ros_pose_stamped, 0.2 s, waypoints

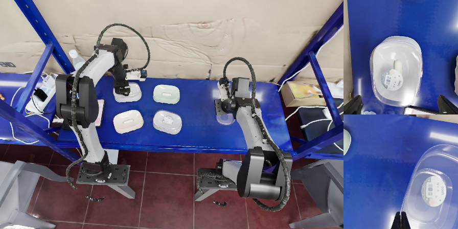R 294 -238 111, 52 14 -84, 23 -97 -2, 3. L 391 197 100, 15 -5 -99, -97 -19 -14, 92. Camera -164 -28 848, 48 0 -88, 4 -100 2
right_pose: {position: {x: 0.2943, y: -0.2380, z: 0.1111}, orientation: {x: -0.954, y: -0.106, z: -0.279, w: 0.044}}
right_gripper: {position: 0.0028}
left_pose: {position: {x: 0.3906, y: 0.1968, z: 0.1004}, orientation: {x: -0.767, y: 0.636, z: -0.077, w: 0.028}}
left_gripper: {position: 0.0924}

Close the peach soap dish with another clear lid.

right_pose: {position: {x: 0.2910, y: -0.2199, z: 0.1383}, orientation: {x: -0.966, y: -0.045, z: -0.215, w: 0.136}}
right_gripper: {position: 0.0000}
left_pose: {position: {x: 0.3869, y: 0.1771, z: 0.1367}, orientation: {x: -0.765, y: 0.609, z: -0.209, w: 0.008}}
left_gripper: {position: 0.0932}
